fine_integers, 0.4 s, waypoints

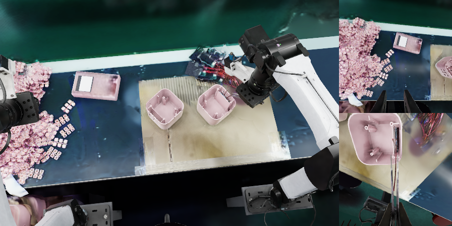R 270 -228 179, -7 2 -100, 51 -86 -5, 10. L 273 333 305, 51 -5 -86, 5 -100 9, 26. Camera 1 29 958, 31 -3 -95, -11 -99 0
26964,-22844,17865,-29919,-8319,982,973,27331,33340,30486,29628,1065,8018,2601

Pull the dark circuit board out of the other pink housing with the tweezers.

26188,-23385,17541,-30531,-9021,2020,813,27433,35164,30741,30465,212,7533,2650
